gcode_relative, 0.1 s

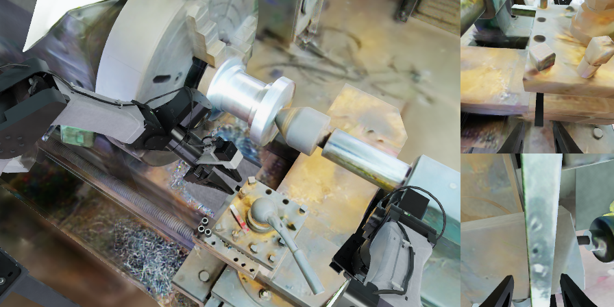R 371 -317 129, -2 0 -100, -17 -98 0, 52. L 408 -17 129, 6 -86 -51, -100 -7 1, 32. Camera 81 -231 925, 42 28 -86, 56 -83 0

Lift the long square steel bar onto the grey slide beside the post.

T1 G91 G1 X-0.5 Y-0.4 Z-2.6 A0.0 B0.0 C0.0 S51.5
T2 G91 G1 X0.2 Y-2.0 Z-1.3 A-0.7 B0.0 C-0.3 S31.5
